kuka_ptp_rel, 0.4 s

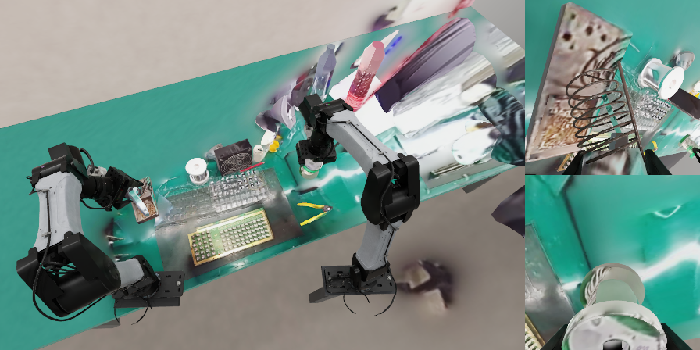R joints 20 109 94 -74 0 15, 342 -188 126, 2 1 -100, 8 -100 -1, 66. L joints 28 75 59 -69 31 -27, 239 340 156, 32 -41 -86, 71 -49 50, 45. Camera -110 -3 895, 47 -3 -88, -3 -100 2

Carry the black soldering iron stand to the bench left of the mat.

R: PTP_REL {A1 2.56, A2 3.16, A3 -2.91, A4 5.88, A5 -0.03, A6 2.60}
R: GRIP(24.6)
L: PTP_REL {A1 11.16, A2 12.37, A3 4.97, A4 -0.35, A5 0.78, A6 13.70}
L: GRIP(0.0)
